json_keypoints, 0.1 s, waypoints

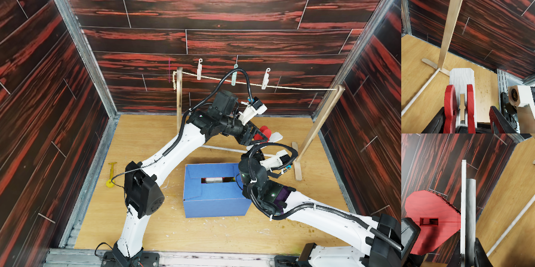R 331 -134 273, 96 -24 -17, -25 -41 -88, 15. L 350 -140 326, 2 -91 -40, -90 -19 39, 52. Camera -101 53 893, 63 2 -78, 3 -100 0
{"right": {"points": [216.1, -105.7, 293.2, 335.3, -127.4, 288.4, 326.4, -141.5, 258.1]}, "left": {"points": [347.8, -30.3, 374.6, 317.9, -146.8, 339.9, 382.4, -133.2, 312.2]}}

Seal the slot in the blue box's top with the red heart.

{"right": {"points": [216.5, -104.5, 294.1, 333.5, -130.4, 282.5, 328.3, -138.5, 265.0]}, "left": {"points": [353.3, -32.8, 374.8, 326.0, -150.0, 339.6, 391.6, -134.7, 312.5]}}
